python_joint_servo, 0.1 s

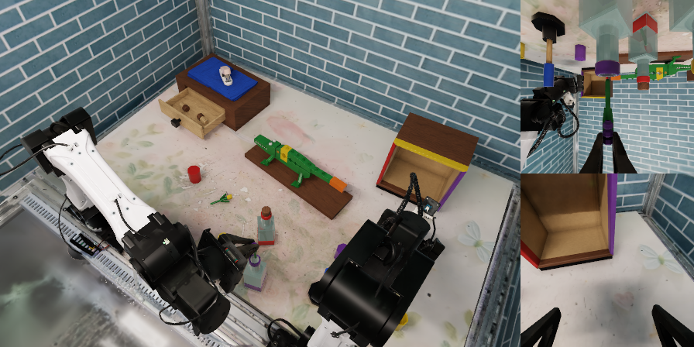R joints -6 90 22 41 2 1, 381 -352 82, 88 -13 -45, -15 -99 -1, 94. L joints -98 108 84 -52 -62 105, 88 -100 189, 85 -24 -46, 27 96 -1, 10. Camera -164 -296 817, 51 35 -78, 57 -82 0
right.servo_j([-0.107, 1.570, 0.386, 0.711, 0.035, 0.024])
right.gripper.move(0.094)
left.servo_j([-1.713, 1.882, 1.461, -0.909, -1.077, 1.829])
left.gripper.move(0.010)

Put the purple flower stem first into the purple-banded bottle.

left.servo_j([-1.715, 1.889, 1.448, -0.881, -1.079, 1.826])
left.gripper.move(0.005)
